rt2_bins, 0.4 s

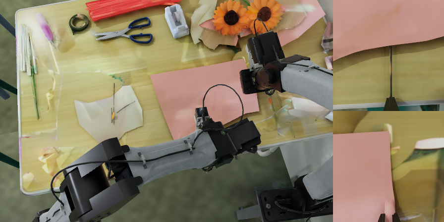R 348 -262 23, 36 -4 -93, 3 -100 5, 8. L 155 -85 20, 20 0 -98, 1 -100 0, 0. Camera -25 22 852, 36 -3 -93, -13 -99 -2

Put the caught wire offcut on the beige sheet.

0 128 128 128 128 128 128 249 123 150 128 128 128 71 255
